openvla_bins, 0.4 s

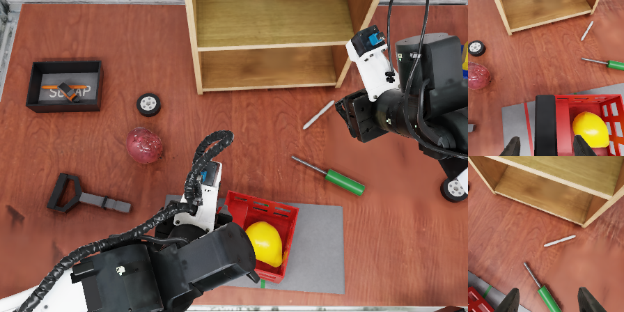R 192 -87 688, -27 -25 93, 91 -39 16, 50. L -40 78 652, 19 -38 91, 97 24 -10, 45. Camera 855, 0 -37 -93

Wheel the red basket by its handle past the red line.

128 128 128 128 128 128 138 127 128 128 127 128 128 120
